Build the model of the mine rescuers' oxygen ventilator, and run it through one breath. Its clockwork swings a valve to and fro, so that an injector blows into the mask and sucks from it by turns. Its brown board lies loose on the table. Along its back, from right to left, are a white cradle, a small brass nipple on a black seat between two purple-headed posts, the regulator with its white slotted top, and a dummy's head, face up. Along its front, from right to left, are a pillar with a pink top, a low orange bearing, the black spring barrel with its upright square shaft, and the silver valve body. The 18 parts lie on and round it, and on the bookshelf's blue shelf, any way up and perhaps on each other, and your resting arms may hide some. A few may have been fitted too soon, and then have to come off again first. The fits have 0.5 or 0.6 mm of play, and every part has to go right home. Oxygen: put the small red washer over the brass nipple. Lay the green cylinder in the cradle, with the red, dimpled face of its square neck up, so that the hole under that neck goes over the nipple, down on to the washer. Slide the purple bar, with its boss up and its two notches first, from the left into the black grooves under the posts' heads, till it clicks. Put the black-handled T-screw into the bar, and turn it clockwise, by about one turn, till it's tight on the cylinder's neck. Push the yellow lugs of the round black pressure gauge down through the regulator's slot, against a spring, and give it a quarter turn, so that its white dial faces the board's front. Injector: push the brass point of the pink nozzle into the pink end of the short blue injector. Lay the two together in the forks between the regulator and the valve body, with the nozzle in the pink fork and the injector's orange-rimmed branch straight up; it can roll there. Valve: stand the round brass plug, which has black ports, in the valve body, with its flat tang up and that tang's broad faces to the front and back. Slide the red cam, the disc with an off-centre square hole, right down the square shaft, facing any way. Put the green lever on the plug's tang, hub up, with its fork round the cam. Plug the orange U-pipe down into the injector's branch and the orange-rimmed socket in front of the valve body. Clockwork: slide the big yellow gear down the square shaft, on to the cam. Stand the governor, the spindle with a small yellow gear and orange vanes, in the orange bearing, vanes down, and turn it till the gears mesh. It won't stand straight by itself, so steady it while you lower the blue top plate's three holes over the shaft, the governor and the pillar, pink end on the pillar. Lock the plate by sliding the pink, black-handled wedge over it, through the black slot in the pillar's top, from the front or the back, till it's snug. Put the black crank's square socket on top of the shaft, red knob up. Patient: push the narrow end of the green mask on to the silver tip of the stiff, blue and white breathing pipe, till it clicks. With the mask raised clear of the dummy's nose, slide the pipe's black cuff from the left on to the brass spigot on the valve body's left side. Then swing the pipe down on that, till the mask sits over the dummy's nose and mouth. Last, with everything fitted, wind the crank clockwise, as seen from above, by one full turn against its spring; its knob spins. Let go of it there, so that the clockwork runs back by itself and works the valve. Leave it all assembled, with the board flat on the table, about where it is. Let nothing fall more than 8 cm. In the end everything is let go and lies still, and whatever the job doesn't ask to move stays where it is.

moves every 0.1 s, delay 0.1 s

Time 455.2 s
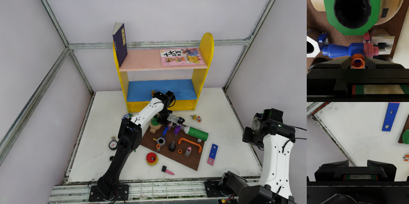C550 R618674324520593529410506543040 L518701363522597491544498590022

R505488512509501499500 L496496490495499500490
R505488512509501498500 L497496492497499500490
R505489512509501499500 L498496495
R505489511508501499500 L498497497
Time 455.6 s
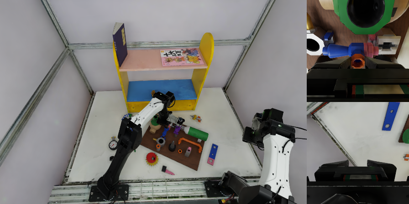C550 R618674325521593530410506543040 L518701361522597488544501590022

R504490509507501499500 L498498498
R504490509507500499500 L498499498
R504490509507500499500 L498499498
R503490509507500499500 L499499498
R503490508507500499500 L499499498
R503490508507500499500 L499499498
R503490508507500499500 L499499498
R503490508507500499500 L499498499
R503490508507500499500 L499498499
